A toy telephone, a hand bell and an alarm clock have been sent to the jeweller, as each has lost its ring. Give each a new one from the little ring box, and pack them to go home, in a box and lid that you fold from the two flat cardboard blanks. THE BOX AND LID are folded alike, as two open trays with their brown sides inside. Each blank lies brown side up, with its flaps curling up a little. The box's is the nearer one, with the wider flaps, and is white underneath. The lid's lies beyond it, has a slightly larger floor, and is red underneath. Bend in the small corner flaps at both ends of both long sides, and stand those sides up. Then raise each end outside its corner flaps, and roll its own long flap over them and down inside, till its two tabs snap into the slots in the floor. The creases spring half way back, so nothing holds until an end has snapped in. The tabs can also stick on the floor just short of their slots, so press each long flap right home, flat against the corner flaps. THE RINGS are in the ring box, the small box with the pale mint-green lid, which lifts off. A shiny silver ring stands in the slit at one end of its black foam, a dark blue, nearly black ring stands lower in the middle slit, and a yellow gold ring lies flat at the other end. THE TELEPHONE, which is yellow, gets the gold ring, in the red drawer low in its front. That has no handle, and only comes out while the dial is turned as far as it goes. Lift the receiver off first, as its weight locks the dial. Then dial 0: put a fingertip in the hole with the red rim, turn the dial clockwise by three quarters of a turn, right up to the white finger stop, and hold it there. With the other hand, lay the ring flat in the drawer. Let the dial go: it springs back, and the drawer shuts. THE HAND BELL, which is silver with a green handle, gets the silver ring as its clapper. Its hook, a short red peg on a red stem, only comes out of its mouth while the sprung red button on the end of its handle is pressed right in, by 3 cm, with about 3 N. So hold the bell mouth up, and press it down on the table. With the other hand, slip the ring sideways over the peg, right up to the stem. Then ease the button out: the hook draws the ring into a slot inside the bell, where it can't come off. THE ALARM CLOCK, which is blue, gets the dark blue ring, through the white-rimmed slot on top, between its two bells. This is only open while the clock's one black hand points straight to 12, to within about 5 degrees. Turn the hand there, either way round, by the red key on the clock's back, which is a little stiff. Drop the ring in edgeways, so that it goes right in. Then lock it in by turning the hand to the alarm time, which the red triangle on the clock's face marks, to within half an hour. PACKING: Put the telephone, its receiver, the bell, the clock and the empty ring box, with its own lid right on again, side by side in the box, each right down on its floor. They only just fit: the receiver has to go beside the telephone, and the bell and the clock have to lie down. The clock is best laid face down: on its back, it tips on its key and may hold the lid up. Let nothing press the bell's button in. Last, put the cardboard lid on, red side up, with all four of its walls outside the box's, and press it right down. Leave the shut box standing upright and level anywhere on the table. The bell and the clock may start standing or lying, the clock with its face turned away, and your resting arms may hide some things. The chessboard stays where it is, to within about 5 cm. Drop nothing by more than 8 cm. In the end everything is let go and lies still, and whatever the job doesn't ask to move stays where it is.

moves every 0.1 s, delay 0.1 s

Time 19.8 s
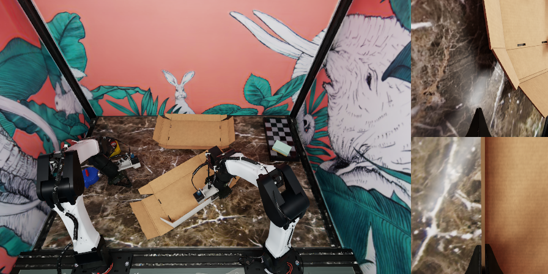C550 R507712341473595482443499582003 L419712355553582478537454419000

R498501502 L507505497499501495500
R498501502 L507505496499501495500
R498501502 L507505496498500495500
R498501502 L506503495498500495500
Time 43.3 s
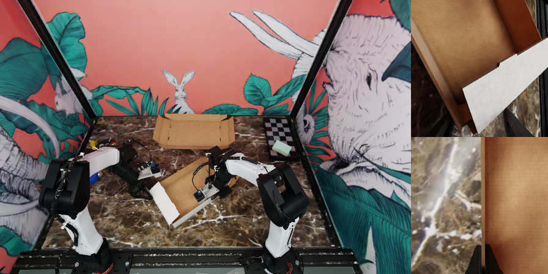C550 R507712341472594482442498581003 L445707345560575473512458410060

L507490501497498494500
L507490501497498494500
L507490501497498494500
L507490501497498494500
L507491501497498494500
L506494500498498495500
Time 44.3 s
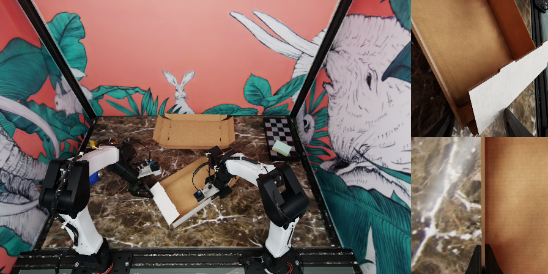C550 R507712341472594482442498581003 L446705345564572472512456411060

L503499499
L503500499
L503500499
L503500499
L503500499
L503500499
L503500499
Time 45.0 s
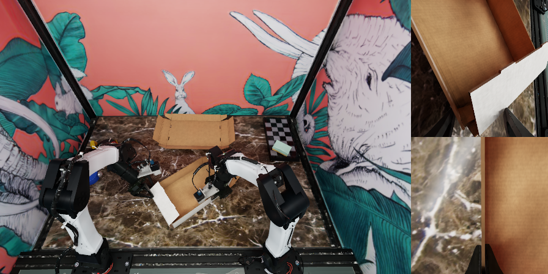C550 R507712341472594482442498581003 L446705345564571473512455411060

L502501498
L501501498
L501501498
L501501498
L501501498
L502500500496494497500
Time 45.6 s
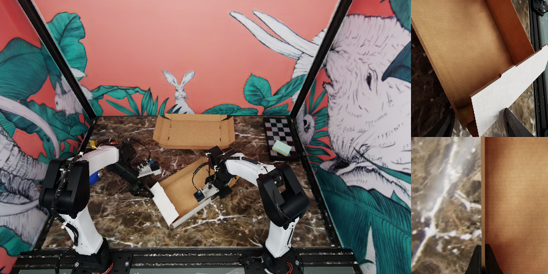C550 R507712341472594482442498581003 L447705345565571473512455411060

L502500503493488495500
L502500505493483496500
L502500507495481497500
L502500508500480502500
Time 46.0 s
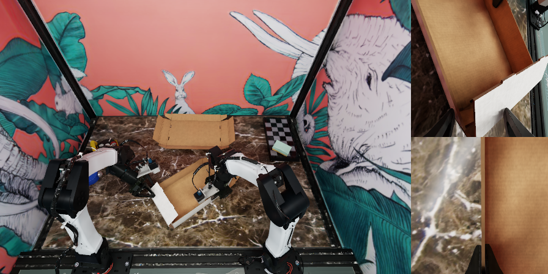C550 R507712341472594482442498581003 L448705346572565476519449416060

L501500510506479507500
L500501509506485508500
L499502510505491508500
L498503511504495507500
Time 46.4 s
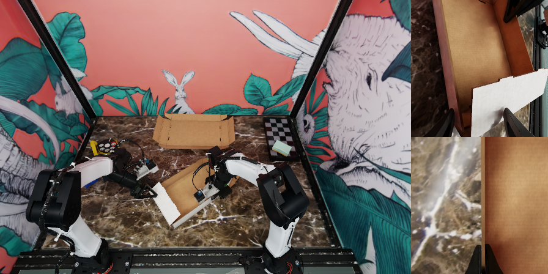C550 R507712341472594482441498581003 L449704346576565490533449421060

L496504509504498506500
L495504508504499506500
L495504507505499506500
L495504507505499506500
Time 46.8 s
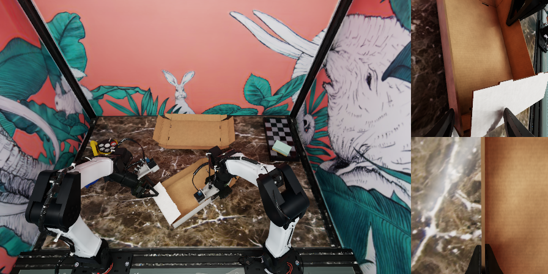C550 R507712341472594482441498581003 L449704347576565491535448422060

L495504507505500506500
L495504507505500506500
L495504507505500506500
L495504507505500506500
L495504507505500506500
L495504507505500506500
L495505507506501514500
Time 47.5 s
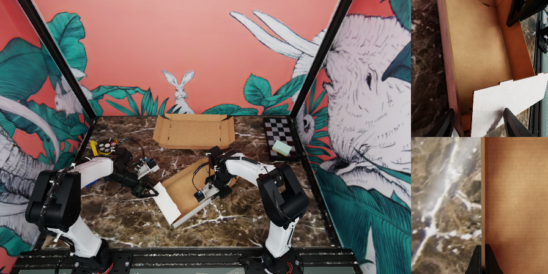C550 R507712341472594482441498581003 L449704347576565491536448423060

L494507508506502521500
L494507509506502527500
L491508509505502530500
L488509508504501532504
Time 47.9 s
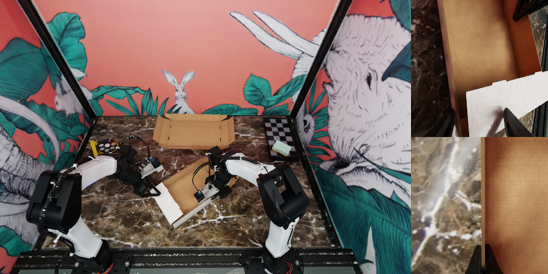C550 R507712341472594482441498581003 L451705348567574490539454420060

L485509507503500534500
L483509507503498527500
L481508507502497520500
L480508507502497515500
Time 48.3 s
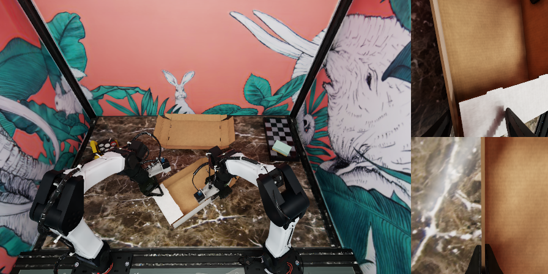C550 R507712341472594482441498581003 L453705348551585490544464418063

L481508507502497513500
L482507508503498512500
L483507509503498511500
L483507509504498511500
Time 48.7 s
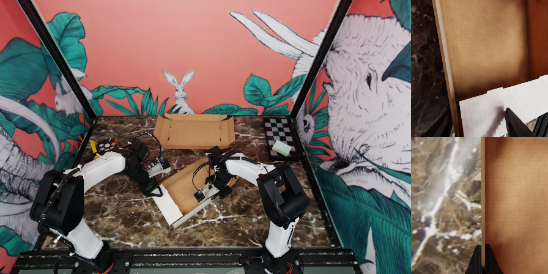C550 R507712341472594482441498581003 L452705347549586489545464419063

L483507509504498511500
L483507509503498511500
L483507509503498511500
L483507509504498511500
L483507509504498511500
L483507509504498511500
L483507509504498511500
L481507510508493515515
L479506511512488518514
L479505508512483518515
L480503506510480516508
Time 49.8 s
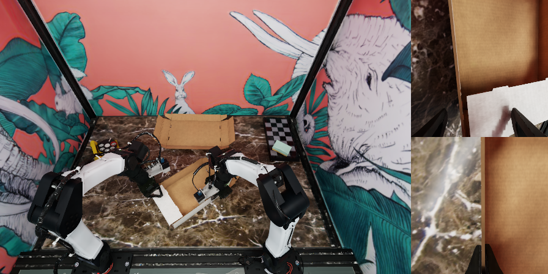C550 R507712341472594482441498581003 L451706349544589493551469420077

L480504504504476514505
L482505502500474512500
L483505501498472510500
L483505499498472510500
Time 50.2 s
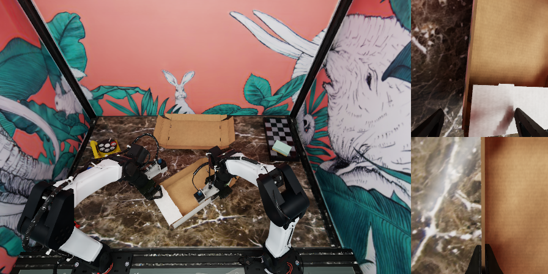C550 R507712341472594482441498581003 L448706348536593504569476432085

L483504499498471509500
L483504498497471509500
L483504498497471509500
L483503497497471509500
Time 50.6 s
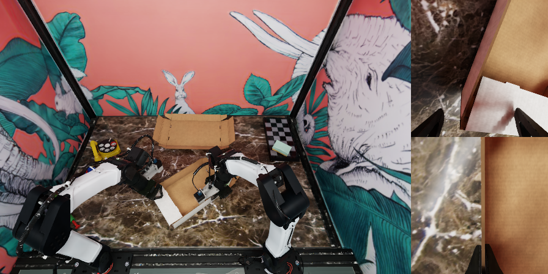C550 R507712341472594482441498581003 L447706346532594506583475450085

L484503496498471508500
L485502495499471507500
L487502495499470505500
L488503495500470505500
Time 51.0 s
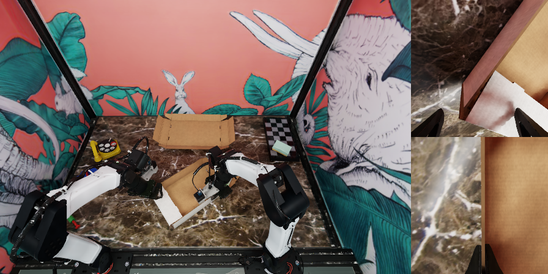C550 R507712341472594482441498581003 L445707343528596509594475477085

L489503495500470504500
L490503495500470504500
L491502496501470504495
L492502496501470503495
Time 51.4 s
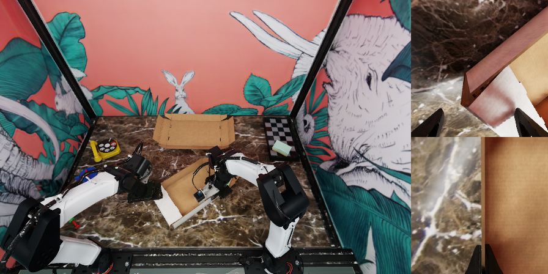C550 R507712341472594482441498581003 L445707341526596512597474500085

L493502497503469503493
L493502498504469503500
L494502499505469503494
L494502500505469503500
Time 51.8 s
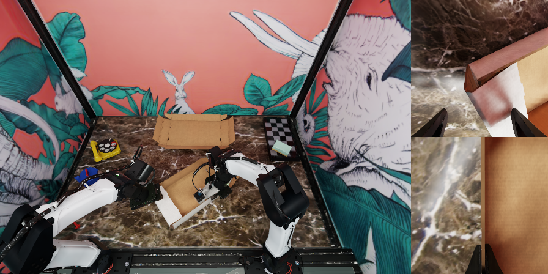C550 R507712341472594482441498581003 L447707338523596518592472528076

L494502500505468503494
L493502500506468503500
L491501503506475503500
L489501505505483503500
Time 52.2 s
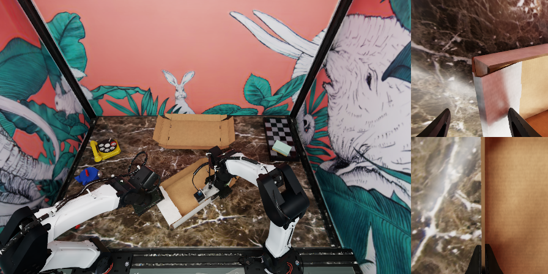C550 R507712341472594482441498581003 L449708336518595525582471549070

L488500506504489504500
L487500507505493505500
L487500506505494506500
L487500507505495506500
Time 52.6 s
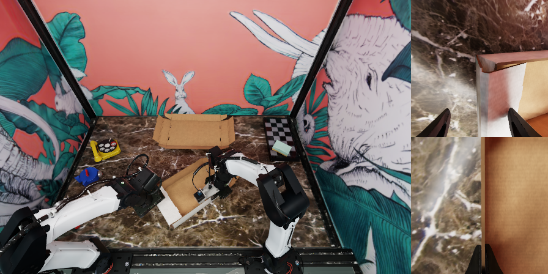C550 R507712341472594482441498581003 L449708335518595526577470556070

L487500507505496506500
L487500507505496506500
L487500507505496506500
L487500507505496506500
L487500507505496506500
L487500506505497506500
L488500506505497506500
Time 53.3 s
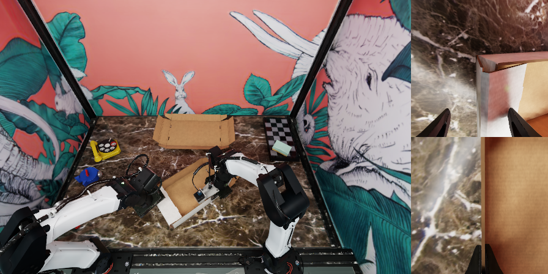C550 R506712341472594482441498581003 L449708336517595526577470557070

L489500505504497505500
L490500504503497505500
L490500504503498505500
L490501504503498505500
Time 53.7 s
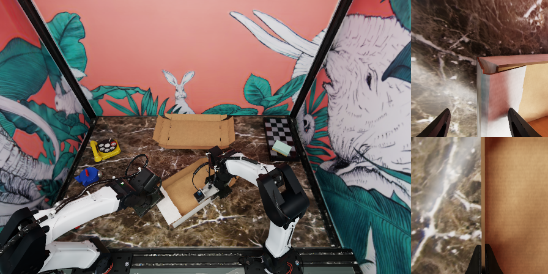C550 R506712341471594482442498581003 L448707336516595528576470557070

L491501503503498505500
L491500503503498505500
L491501503502498504500
L491501503502498504500
L491501503502498504500
L492501502502499504500
L492501502502499504500
L492501502502499504500
L492501503502499504500
L492501503502499504500
L492501502502499504500
L492501502502499504500
R502500499 L492501502502499504500
R502500499 L493501502502499504500
R502500499 L493501501502499504500
R501500500500501499498 L496499505505499500481
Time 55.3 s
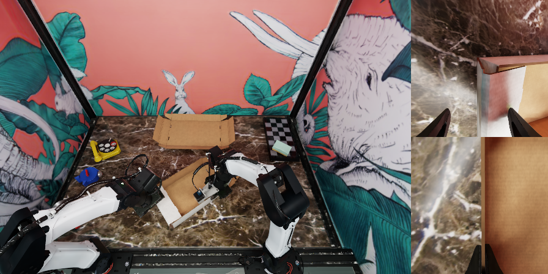C550 R506712342471594482442498581003 L448707336516595529576470557070

L499498509507499498481
R500500500500500500498 L500498509507499496489
L499500506505499498500
L501499508505499497481
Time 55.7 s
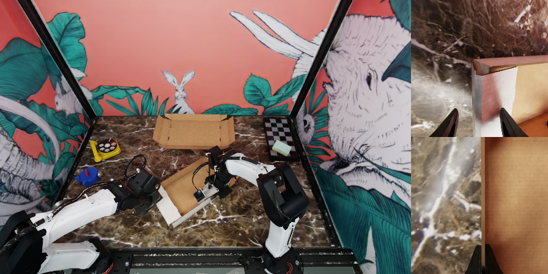C550 R506712342471594482442497581003 L449707338519592534575464556051

L503498509506499496481
L503498510506499495490
L502498509506499495500
L502498508505499496500
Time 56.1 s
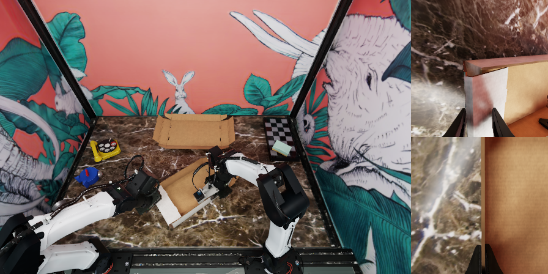C550 R506712342471594482442497581003 L450706339524589538573458554033

L501498507504499497500
L501498507503499498500
L501498507503499498500
L501497506503499498500
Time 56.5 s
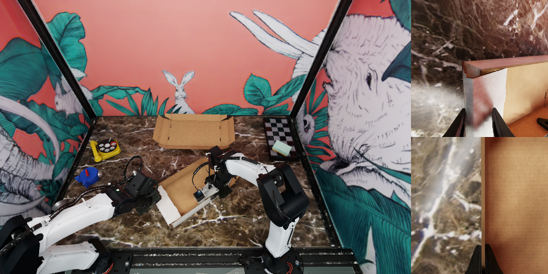C550 R506712342471594482442497581003 L450707339525588540572456553033

L502497506503499499500
L502497506
L501498506
L501497507
L501497507
L501497506
L501498506
L501498506
L501497507
L503500508497500505500
L505502509492500511500
L506504510488500517500
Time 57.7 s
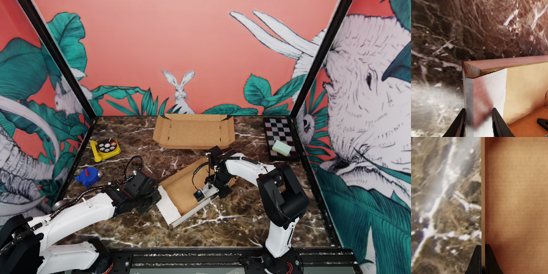C550 R506712342471594482442497581003 L451707340523590538573459554033

L504504508487500520500
L502504505487500520500
L500507503486500520500
L497509500490500515485
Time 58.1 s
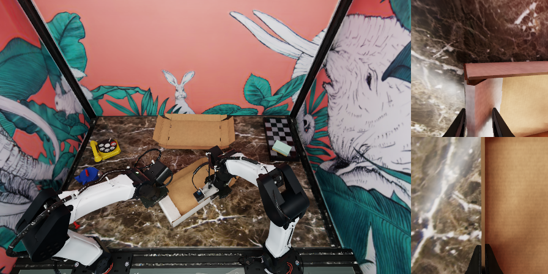C550 R506712342471594483442497582003 L452709342504597522579483559033

L496509499494500510485
L497508499498500505492
L501507502500500503500
L500509501499500504500
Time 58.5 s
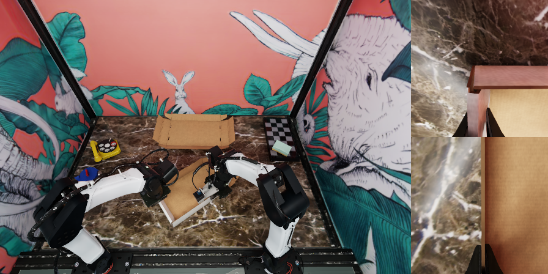C550 R506712342471594483442497582003 L450712341494599514580496560019

L499508501499500503500
L499506500499500503481
L498503500500500502481
L501503502501500501491
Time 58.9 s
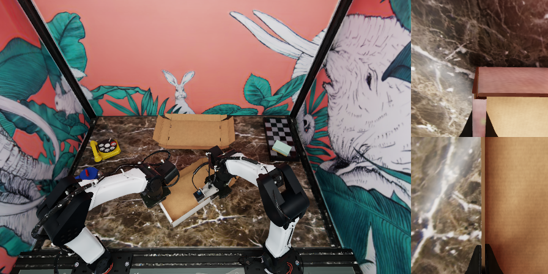C550 R506712342471594483442497582003 L450713340491599513581500559009

L501503503502499500492
L501503502502499500492
L500502502
L500502502
L500502502
L500503502
L500503502
L500502502
L500502502
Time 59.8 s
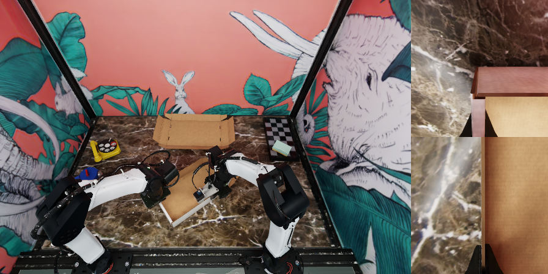C550 R506712342471594483442497581003 L449713340491599513581500559009

L500502502
L500502502
L500502502
L500502502
L500502502
L500502502
L500502502
L500502502
L500502502
L500502502
L500502502
L500502502
R500492500 L500502502
R500484500 L500502502
R501477500504500494528 L500502502
R501470501508501489528 L500502502
R502458500511501486519 L500502502
R505447500511504485500 L500502502
R509444500510505486500 L500502502
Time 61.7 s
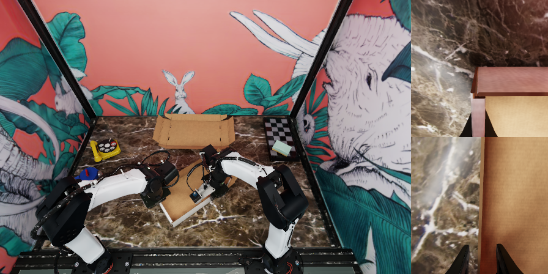C550 R504707342480597488438497579029 L449713340491599513581499559009

R512446501510510487500 L500502502
R515451500508513486500 L500502502
R516464503506520490500 L498502513501507501492
R516473508505526494500 L496502524501515501492
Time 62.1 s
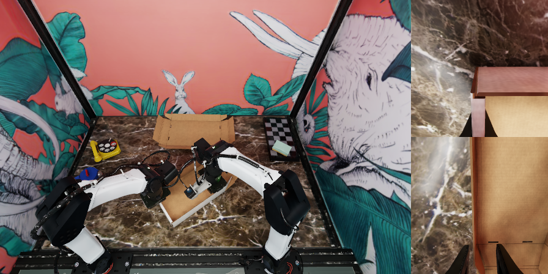C550 R504695344490600499442495581029 L449713340491599513581499559009

R516484510504530497500 L494501534501522502492
R514485513504532499500 L493501541501527502492
R512485516505532501500 L494501543501530503492
R510486518506533502500 L495501542501532503492
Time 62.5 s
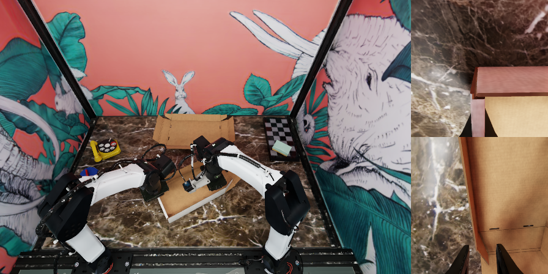C550 R506693347495600503461495592029 L448713348493599514589499546009

R508486520507533504500 L495501541501534503492
R506486522508533505500 L495501541501534503492
R506487522508533505500 L494501542500534502492
R506487522507533505500 L495501542500534502492
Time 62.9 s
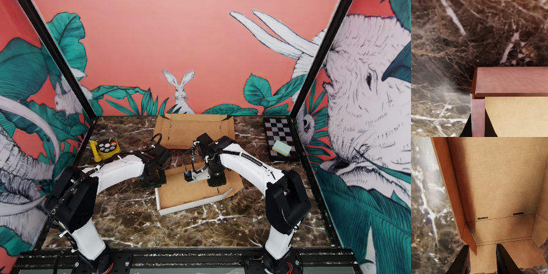C550 R508693351496600508485492598029 L446713357496599515597500525009

R506488522507533505500 L497501530500527502492
R507489522507533505500 L500501517500519501492
R506489523507533506500 L502501508500513500492
R506490524507533506500 L502501506500509500492
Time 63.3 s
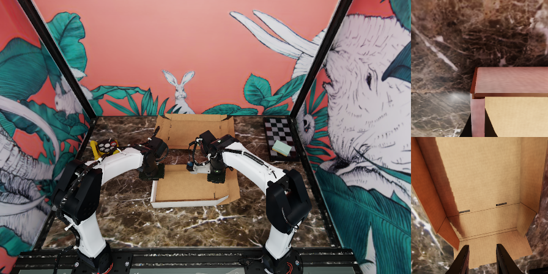C550 R510693356496599513516487598029 L444713366498599516600501502009

R506490524507533507500 L501501505500507500492
R506490524508533507500 L501501505500506500492
R505489525508533507500 L501501505500505500492
R505490525508533507500 L500501505500505501492
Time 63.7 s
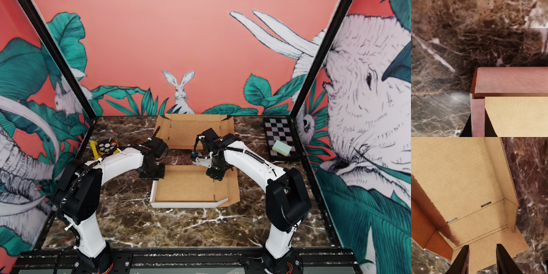C550 R511693360496598518539485591029 L444713366499599516600501500009

R506491525508533507471 L500501505500505501492
R506489526508533508471 L500501505500505501492
R506488527509533509489 L500501505500505501492
R506487528509533509500 L500501505500505501492
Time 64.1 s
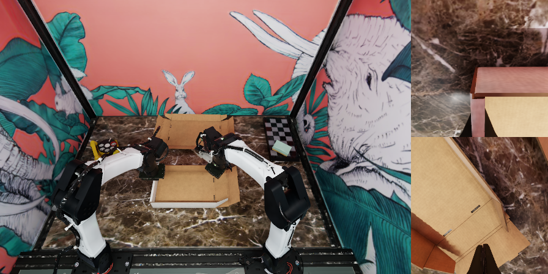C550 R512694365497597522563484576000 L444713366499599516600501499009

R506487528510533509500 L500501505500504500492
R506486528510533509500 L500501504
R505485529510533510500 L500501502
R506485529510533510500 L500501502
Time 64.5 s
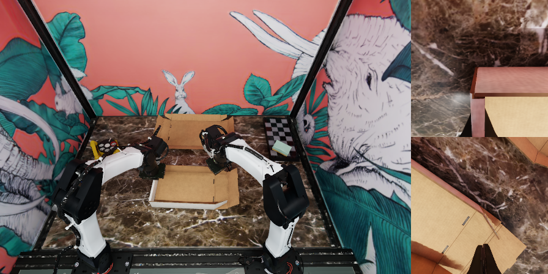C550 R514695370499596527584486553000 L444713367499599516600502495009

R506485530511533511500 L500501502
R506485529511533511500 L500501502
R506484530512533511500 L500501502
R506485530511533511500 L500501502
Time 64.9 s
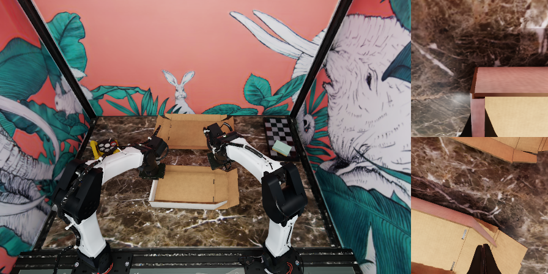C550 R515696375500595531596491527000 L444713367499599516600502495009

R505488526510526509500
R504490522509520507500
R504492518509514505500
R504494515508512503500
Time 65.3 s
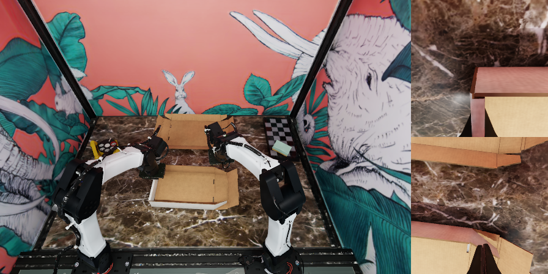C550 R515696379500594535600497507000 L444713368499599516600502494009

R506497513506510502500
R506499512505510502500
R506499511505509502500
R507497510505508501500
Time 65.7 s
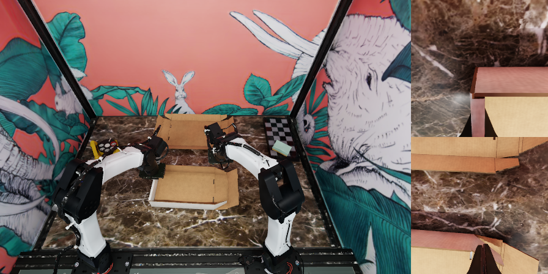C550 R515698381500593537600499502000 L444713368499599516600502494009

R507494509505507501500
R506492509505506501500
R506492508505506501500
R506491508504505500500
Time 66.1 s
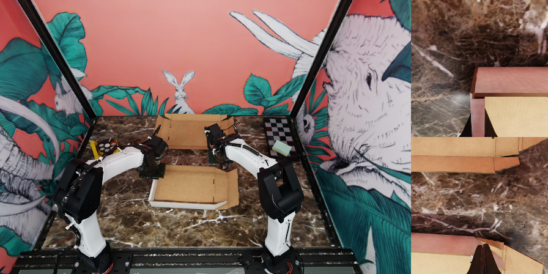C550 R515699381500593538600499500000 L444713368499599516600502494009

R506491508504505500500
R506490508504505500500
R506490508504505500500
R506490508504505500500
R506490508504505500500
R506490508504505500500
R505490507504504500500
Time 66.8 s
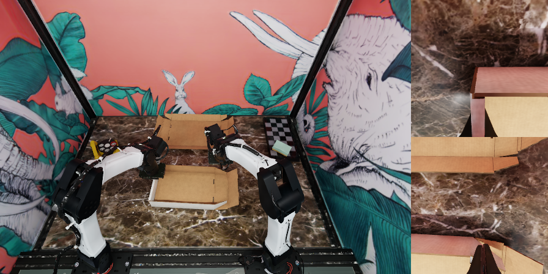C550 R515700382501592538600499499000 L444713368499599516600502494009

R503490506504503501500
R501491505503502501500
R499491505503501501500
R499491504503501501500
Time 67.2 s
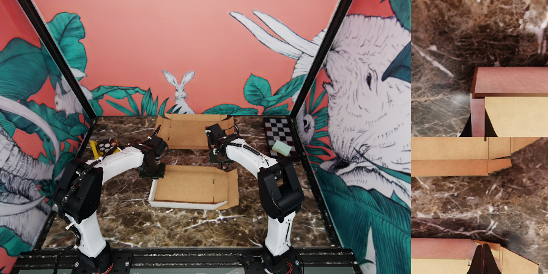C550 R516699382503592539600498496000 L444713368499599516600502494009

R499491504503501502500
R499491504503501502500
R498491504503500502500
R498491504503500502500
R498491504503500501500
R498491504
R499491504
R498491503
R498490504
R498489504
R498490504
R498492503
R498492503
R498492503
R498492503
R498492503
R498492503
R498492503
R498492503
R499493503
R499494502
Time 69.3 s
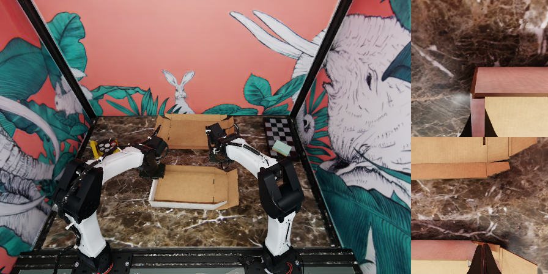C550 R516699383503592540600499496000 L444713368499599516600502494009

R500495501
R500495500
R500495500
R499495500
R499495500
R500495500
R500495500
R500495500
R500495500
R500495500
R500509499499500501500
R500523497497500501500
R500537495494501501500
